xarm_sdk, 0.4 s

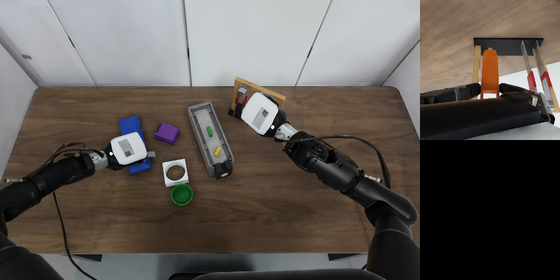R 516 -137 152, 50 -30 -81, 51 86 -1, 23, tips -45 137 167, -42 174 165, -39 123 101, -55 122 97, -76 121 92. L 440 256 12, 16 5 -99, 28 -96 -1, 66, tips 32 113 180, 30 197 176, 27 120 107, 46 120 106, 66 124 106. Camera 71 40 828, 47 -2 -88, -4 -100 0
right.set_servo_cartesian([516.3, -136.7, 151.7, -179.6, 35.9, 149.4])
right.set_gripper_position(204)
right.move_thumb(-45.5, 136.6, 167.5)
right.move_index(-42.4, 174.5, 165.1)
right.move_middle(-39.4, 122.8, 100.8)
right.move_ring(-55.3, 121.6, 96.6)
right.move_little(-75.9, 121.5, 91.6)
left.set_servo_cartesian([439.9, 255.6, 12.0, -179.5, -9.5, 16.0])
left.set_gripper_position(586)
left.move_thumb(32.3, 113.2, 179.9)
left.move_index(30.2, 197.0, 175.7)
left.move_middle(27.4, 120.1, 106.9)
left.move_ring(46.3, 119.8, 106.4)
left.move_little(66.4, 123.6, 105.6)

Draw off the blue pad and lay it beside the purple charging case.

right.set_servo_cartesian([520.9, -138.3, 152.4, -179.7, 35.8, 149.7])
right.set_gripper_position(0)
right.move_thumb(-45.6, 136.2, 167.6)
right.move_index(-42.4, 174.1, 164.9)
left.set_servo_cartesian([439.7, 253.4, 12.8, -179.5, -9.5, 16.2])
left.set_gripper_position(170)
left.move_thumb(32.3, 113.1, 180.0)
left.move_index(30.2, 196.9, 175.7)
